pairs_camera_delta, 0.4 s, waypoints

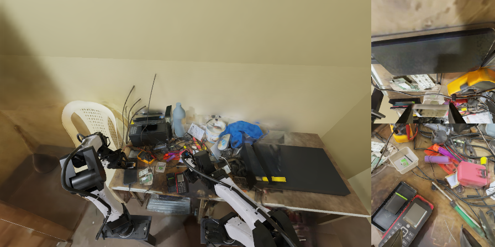R 12 239 770, -47 12 87, 72 -52 46, 58. L -338 235 837, 45 59 67, -9 -72 69, 35. Camera 845, -2 -69 -72

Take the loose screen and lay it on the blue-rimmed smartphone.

R: position x=+25 y=+14 z=+9 rotation rx=-2.8 ry=+5.4 rz=+3.8 grip=+1 | L: position x=-6 y=+29 z=+22 rotation rx=-1.1 ry=-0.4 rz=+0.5 grip=-7
